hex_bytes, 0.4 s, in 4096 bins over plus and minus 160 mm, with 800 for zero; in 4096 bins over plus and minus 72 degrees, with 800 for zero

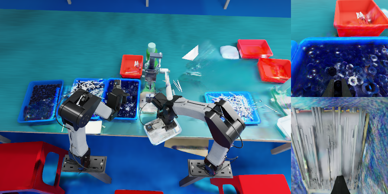R 111 909 365, -8 100 -4, -45 0 89, 2. L -146 898 585, 3 48 88, 100 1 -4, 13. Camera 904, 1 85 52, 100 -1 0

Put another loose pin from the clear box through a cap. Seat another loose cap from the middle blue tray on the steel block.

7E28035687F08DD883FFF94882F6ED7C482B853FFF
